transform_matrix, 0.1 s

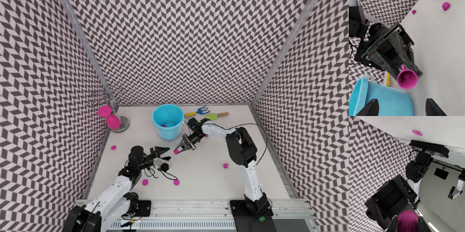R 260 62 145, -54 81 -21, -73 -58 -35, 23. L 233 114 166, 47 -84 -27, -57 -6 -82, 52. Camera -102 65 887, 64 2 -77, 0 -100 -2
right matrix: 0.406 -0.734 -0.545 0.260 0.033 -0.584 0.811 0.062 -0.913 -0.348 -0.213 0.145; gripper: 0.023
left matrix: -0.670 -0.574 0.471 0.233 -0.539 -0.061 -0.840 0.114 0.511 -0.816 -0.269 0.166; gripper: 0.052

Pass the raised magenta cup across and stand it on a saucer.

right matrix: 0.404 -0.735 -0.545 0.259 0.035 -0.583 0.812 0.061 -0.914 -0.347 -0.210 0.145; gripper: 0.016
left matrix: -0.713 -0.523 0.466 0.230 -0.517 -0.055 -0.854 0.107 0.472 -0.851 -0.231 0.164
